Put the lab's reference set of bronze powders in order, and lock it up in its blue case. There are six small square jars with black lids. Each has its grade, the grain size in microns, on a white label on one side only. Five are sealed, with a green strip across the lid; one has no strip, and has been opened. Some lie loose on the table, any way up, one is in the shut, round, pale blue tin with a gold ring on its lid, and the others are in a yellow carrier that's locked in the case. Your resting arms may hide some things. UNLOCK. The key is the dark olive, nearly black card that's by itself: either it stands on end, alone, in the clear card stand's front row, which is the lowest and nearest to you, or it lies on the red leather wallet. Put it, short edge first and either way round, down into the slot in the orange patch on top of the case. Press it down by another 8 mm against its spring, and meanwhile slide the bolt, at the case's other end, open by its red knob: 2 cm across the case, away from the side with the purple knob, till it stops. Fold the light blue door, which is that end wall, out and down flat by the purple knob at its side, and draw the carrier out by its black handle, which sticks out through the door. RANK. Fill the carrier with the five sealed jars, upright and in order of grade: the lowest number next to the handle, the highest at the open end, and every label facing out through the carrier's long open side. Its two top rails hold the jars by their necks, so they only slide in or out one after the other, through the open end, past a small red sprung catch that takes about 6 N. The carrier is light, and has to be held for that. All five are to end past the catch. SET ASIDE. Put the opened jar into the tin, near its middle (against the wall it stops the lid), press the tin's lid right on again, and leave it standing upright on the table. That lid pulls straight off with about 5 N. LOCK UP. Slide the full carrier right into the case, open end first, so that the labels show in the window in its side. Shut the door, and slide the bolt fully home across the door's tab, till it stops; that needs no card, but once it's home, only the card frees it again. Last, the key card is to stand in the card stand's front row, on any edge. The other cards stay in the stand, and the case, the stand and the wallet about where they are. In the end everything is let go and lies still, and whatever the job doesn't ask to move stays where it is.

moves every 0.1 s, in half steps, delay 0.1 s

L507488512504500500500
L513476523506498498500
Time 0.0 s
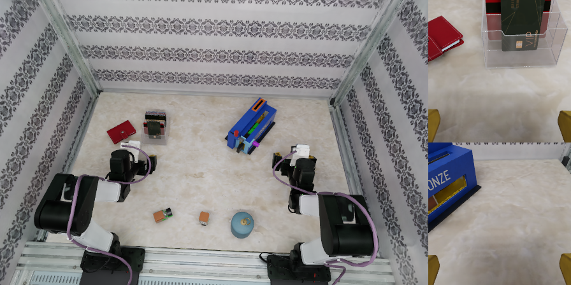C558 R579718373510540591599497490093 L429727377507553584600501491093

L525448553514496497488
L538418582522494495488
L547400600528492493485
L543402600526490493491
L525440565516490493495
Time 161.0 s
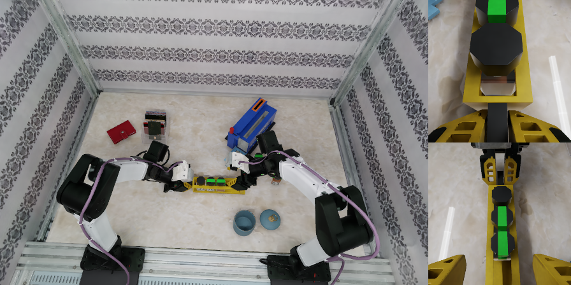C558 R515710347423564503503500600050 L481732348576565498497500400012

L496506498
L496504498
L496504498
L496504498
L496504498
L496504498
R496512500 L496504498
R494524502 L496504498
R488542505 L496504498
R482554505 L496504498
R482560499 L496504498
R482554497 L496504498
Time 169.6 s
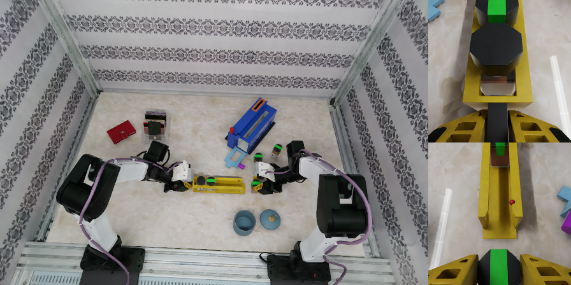C558 R540725347427568503503498600030 L481732349576565498497501400012

R486486503499500512490
R486486505501500510490
R488486505501500510490
R490488505502500508490
R494490506
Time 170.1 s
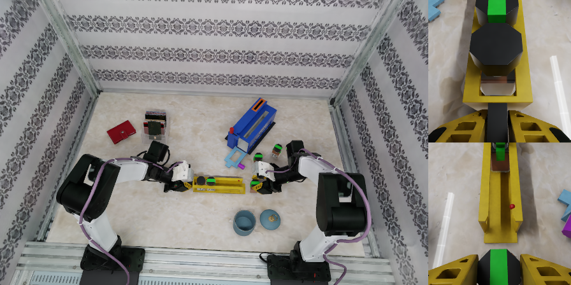C558 R539725347424565502503500600030 L481732349576565498497501400012

R498494504
R500498504
hold
hold
hold
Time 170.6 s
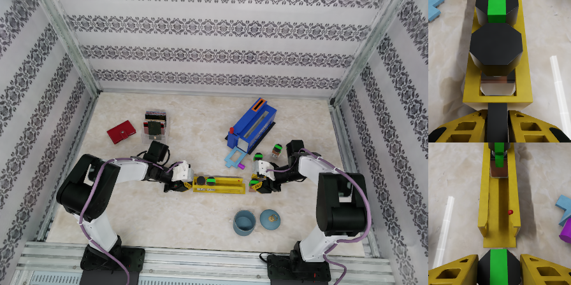C558 R538724347423564502503500600030 L481732349576565498497501400012

R504490502
R508478502
R520452497500504498490
R534430490500508498490
R565412475502528496490
R586400460502544494490
R604406451498560492490
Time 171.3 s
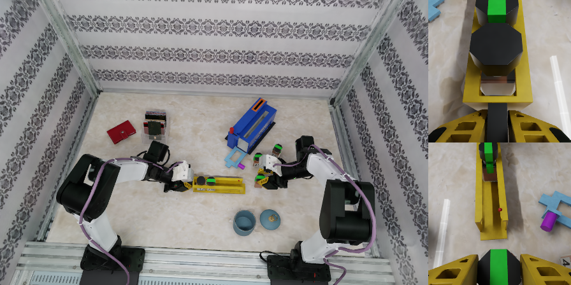C558 R543716348423564507509499600030 L481732349576565498497501400012

R607426440488568495490
R612480460480576497490
R617520484480582499490
R609564514482580501490
R604586545492576498490
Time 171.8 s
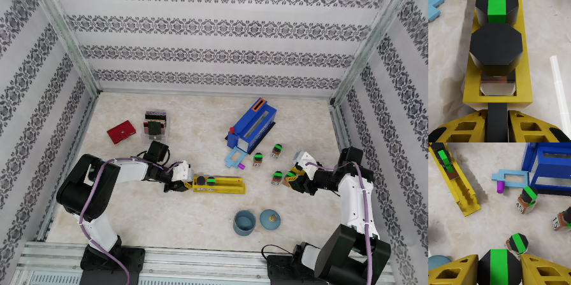C558 R568701344437564544558500582030 L481732349576565498497501400012

R604590573504572496490
R611588588512574495490
R592558575514556491490
R567522555515536487490
R546492540517520483490
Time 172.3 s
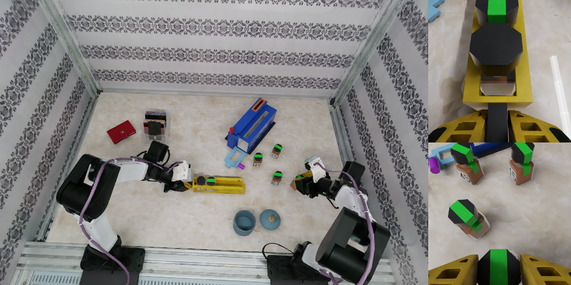C558 R581719350453566559583510554030 L481732349576565498497501400012

R533492526515512485490
R527498517509508486490
R523500511507508488490
R518502507505506488490
R512500505506504492490
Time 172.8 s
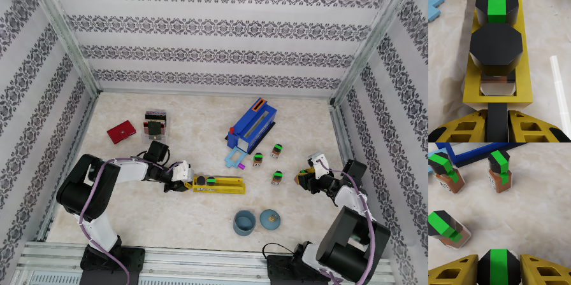C558 R585718355460564566588504548030 L481732349576565498497501400012

R508496506506502494490
R504492504506500496490
R502494502
R500494500
hold
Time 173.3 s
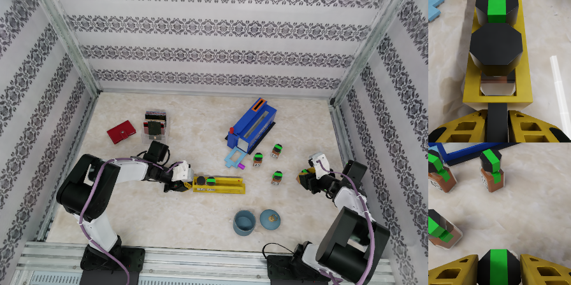C558 R587718355464564568588500547030 L481732349576565498497501400012

hold
hold
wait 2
R498524500
R498546500
R498552500
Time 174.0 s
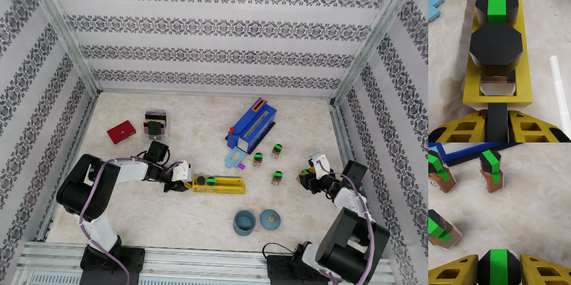C558 R587719355464563569588500547030 L481732349576565498497501400012

R500550504
R503528510
R505514510
R502508508
R500510504
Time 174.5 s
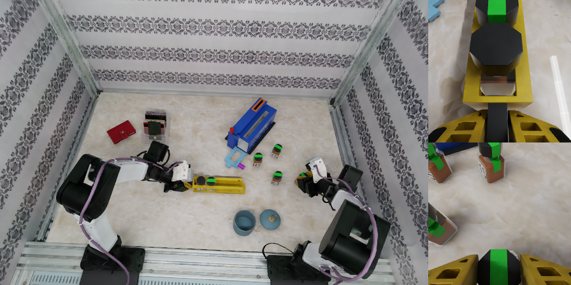C558 R587725355464563569588499547030 L481732349576565498497501400012

R498512502496500502522
R498512500496500502522
R498510500496498502519
R498508500
R496506500
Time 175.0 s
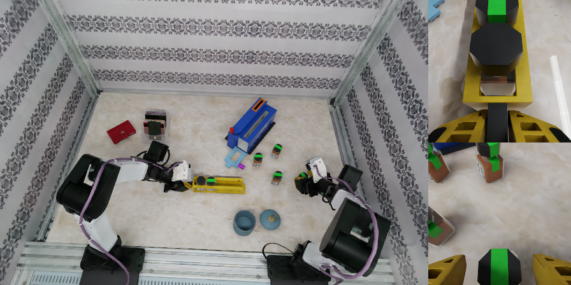C558 R587726355464563568588500547050 L481732349576565498497501400012

hold
R502486496
R507474488
R513448473
R518420461
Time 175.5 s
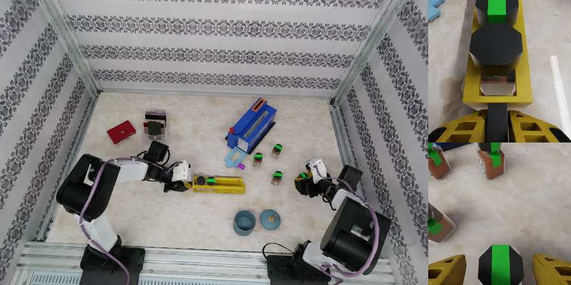C558 R588726354464564568588501547050 L481732349576565498497501400012

R512412463489510511500
R498422464475518525500
R482458469452536545500
R478484471435554559500
R483500473423570562505
